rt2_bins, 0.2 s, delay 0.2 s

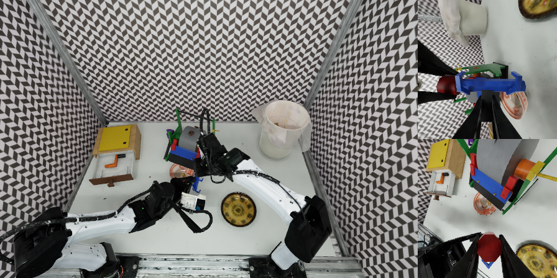R 308 -20 205, 39 43 -81, 34 -89 -31, 31. L 280 19 156, 79 -50 -36, -31 19 -93, 16. Camera -103 -68 887, 63 2 -78, 1 -100 -1

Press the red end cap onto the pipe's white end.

0 128 128 128 128 128 128 114 128 128 128 128 129 128 255
